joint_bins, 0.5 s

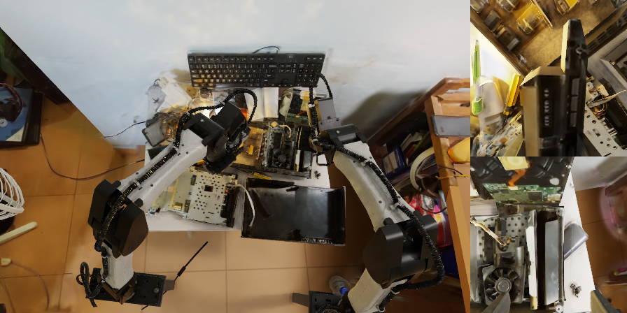R joints 20 111 94 -48 12 21, 451 -186 143, 46 -6 -89, -7 -100 3, 65. L joints -32 116 103 -68 -2 11, 365 88 128, 15 -5 -99, -68 -73 -6, 40. Camera 44 21 926, 39 2 -92, 10 -100 2

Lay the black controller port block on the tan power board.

123 123 128 123 125 123 179 128 150 148 129 135 199 0
